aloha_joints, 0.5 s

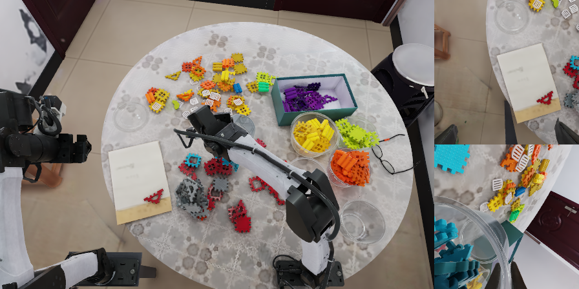R joints 43 116 97 -38 43 -67, 439 -58 175, 75 -22 -63, 66 22 71, 8. L joints 11 77 98 -85 7 10, 272 346 314, 45 -2 -89, -1 -100 2, 92. Camera -17 -10 927, 44 -2 -90, 1 -100 2
[0.200, 1.347, 1.705, -1.481, 0.120, 0.182, 1.00, 0.753, 2.028, 1.691, -0.672, 0.746, -1.170, 0.09]

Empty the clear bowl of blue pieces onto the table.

[0.200, 1.347, 1.705, -1.481, 0.120, 0.182, 1.00, 0.632, 2.229, 2.179, -1.261, 0.479, -0.813, 0.00]
